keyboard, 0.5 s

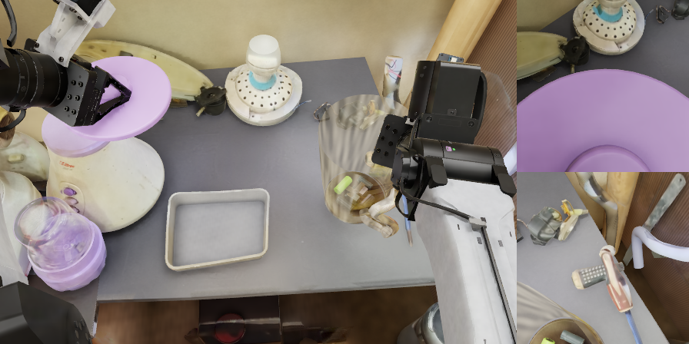R 225 489 373, 25 70 67, 93 0 -36, 15. L -188 407 395, 43 69 58, 82 -2 -58, 47. Camera 701, 1 84 55, 100 -1 0

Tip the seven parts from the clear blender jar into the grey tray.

R> a27 r29 w9 k1 q14 l14 x15 L> x44
